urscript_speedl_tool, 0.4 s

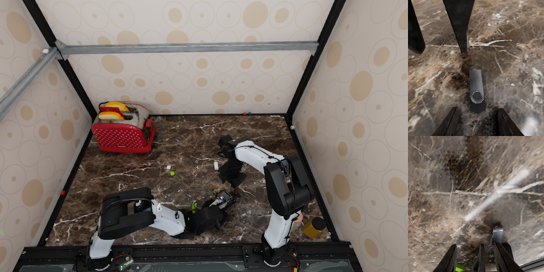R 106 811 412, -9 99 -11, 73 -1 -69, 45. L 83 854 332, 59 55 59, 70 1 -71, 46. Camera 867, 0 76 65, 100 0 0

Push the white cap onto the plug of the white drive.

speedl(in_tool([0.000, 0.000, 0.000, 0.00, 0.00, 0.00]), a=5) # right
rq_move(131) # right
speedl(in_tool([0.026, -0.028, -0.023, 0.04, -0.11, -0.01]), a=5) # left
rq_move(130) # left
